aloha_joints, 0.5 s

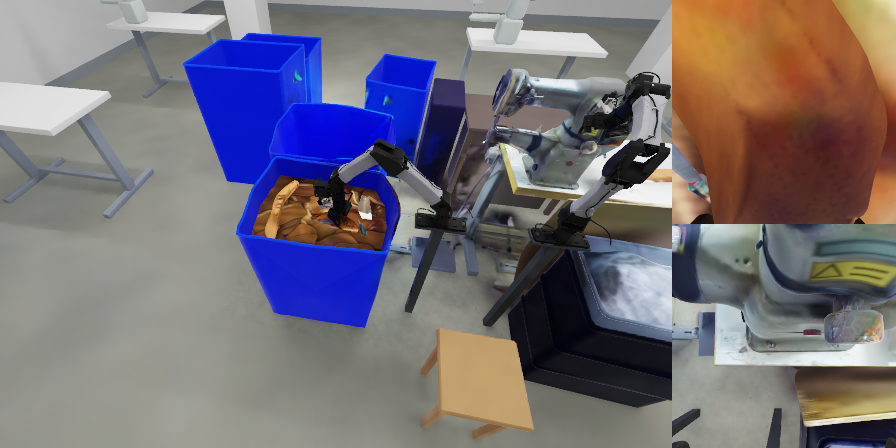R joints -14 76 100 -84 -6 -13, 278 -276 314, 50 0 -87, 1 -100 1, 92. L joints 87 142 99 -50 2 17, 27 660 -90, 2 -7 -100, 93 -35 4, 63. Camera -918 494 951, 65 13 -74, 19 -98 -1
[1.513, 2.480, 1.730, -0.879, 0.033, 0.300, 0.68, -0.241, 1.329, 1.739, -1.461, -0.108, -0.222, 1.00]

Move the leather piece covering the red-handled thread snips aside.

[1.515, 2.411, 1.749, -0.935, 0.009, 0.304, 0.62, -0.241, 1.329, 1.739, -1.461, -0.108, -0.222, 1.00]
